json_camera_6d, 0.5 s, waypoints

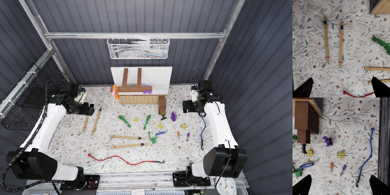R 268 67 804, -2 25 97, 100 -3 3, 91. L -360 79 798, -2 27 96, 100 4 1, 91. Camera 891, 0 -64 -77
{"right": {"position": [0.268, 0.067, 0.804], "rotation": [-0.034, -0.967, 0.254, 0.999, -0.028, 0.027], "gripper": 0.091}, "left": {"position": [-0.360, 0.079, 0.798], "rotation": [0.040, -0.962, 0.269, 0.999, 0.042, 0.005], "gripper": 0.091}}

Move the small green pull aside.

{"right": {"position": [0.266, 0.082, 0.793], "rotation": [-0.062, -0.927, 0.370, 0.998, -0.052, 0.037], "gripper": 0.091}, "left": {"position": [-0.356, 0.092, 0.787], "rotation": [0.067, -0.924, 0.377, 0.998, 0.054, -0.044], "gripper": 0.091}}
